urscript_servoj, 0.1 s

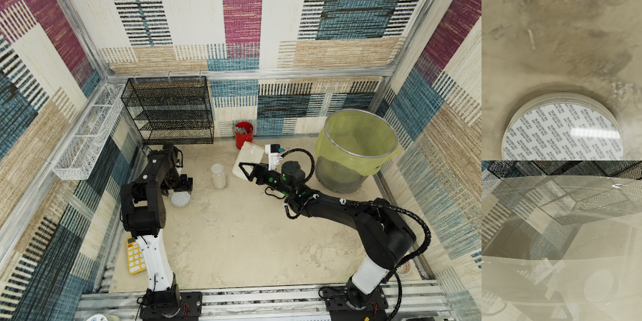R joints 36 99 57 37 -15 44, 399 32 232, 64 77 -9, 50 -50 -71, 82. L joints 3 120 96 -65 0 0, 405 328 50, 0 0 -100, 5 -100 0, 92. Camera -109 59 905, 62 0 -78, -3 -100 -2
servoj([0.6280, 1.7271, 0.9938, 0.6530, -0.2552, 0.7628]) # right
rq_move(32) # right
servoj([0.0502, 2.1017, 1.6790, -1.1303, 0.0041, -0.0026]) # left
rq_move(4) # left

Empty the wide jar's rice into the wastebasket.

servoj([0.7233, 1.8167, 0.9480, 0.8292, -0.1143, 0.6033]) # right
rq_move(143) # right
rq_move(0) # left
